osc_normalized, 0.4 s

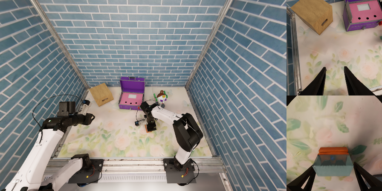R 259 -117 46, 0 3 -100, 98 19 0, 90. L 260 295 196, 56 -12 -82, -21 -98 0, 43. Camera -54 -58 801, 64 -1 -77, -1 -100 1

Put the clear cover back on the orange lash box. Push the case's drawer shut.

[-0.006, -0.007, 0.003, -0.002, 0.003, 0.000, -0.98, 0.000, 0.000, 0.000, 0.000, 0.000, 0.000, 0.03]
